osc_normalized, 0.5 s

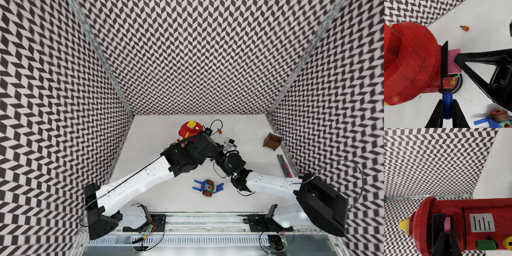R 328 -5 229, 85 52 2, 2 0 -100, 6. L 278 44 256, 70 -17 -69, -46 -85 -26, 12. Camera -44 66 797, 63 1 -78, 0 -100 -1

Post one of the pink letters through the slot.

[0.004, 0.008, -0.001, 0.000, 0.002, 0.003, 1.00, 0.000, 0.000, 0.000, 0.000, 0.000, 0.000, 0.84]
